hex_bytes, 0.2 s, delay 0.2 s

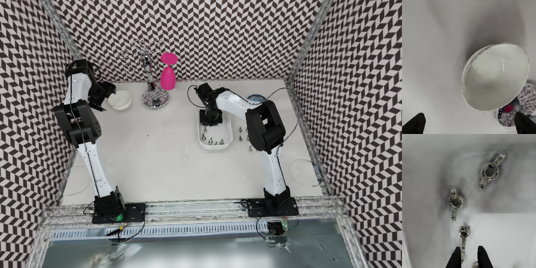R 44 834 576, -11 98 17, 99 10 6, 19. L -443 784 677, 9 94 32, 40 -32 86, 91. Camera 891, 1 85 53, 100 -1 0

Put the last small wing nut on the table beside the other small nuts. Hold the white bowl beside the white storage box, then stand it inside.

8018017FC800800800C96800800800806804803000
